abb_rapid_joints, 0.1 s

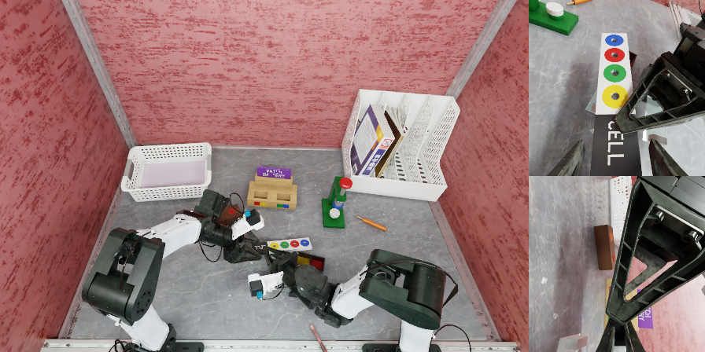R joints 63 108 28 69 23 -76, 254 44 89, 76 62 -19, 24 1 97, 10. L joints -19 94 49 -23 54 46, 263 78 90, -5 -83 -56, -96 -12 26, 59. Camera -128 71 884, 64 -2 -77, 0 -100 2
T_ROB_R: MoveAbsJ [63.4,108.3,27.5,68.6,22.8,-75.5], vmax, fine, tool0;
T_ROB_R: g_MoveTo 9.9;
T_ROB_L: MoveAbsJ [-18.6,94.0,49.1,-23.4,53.6,45.6], vmax, fine, tool0;
T_ROB_L: g_MoveTo 59.3;

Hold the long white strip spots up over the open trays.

T_ROB_R: MoveAbsJ [63.5,107.9,27.5,69.0,23.0,-75.7], vmax, fine, tool0;
T_ROB_R: g_MoveTo 0.0;
T_ROB_L: MoveAbsJ [-18.7,92.7,50.3,-25.4,51.8,45.6], vmax, fine, tool0;
T_ROB_L: g_MoveTo 59.8;
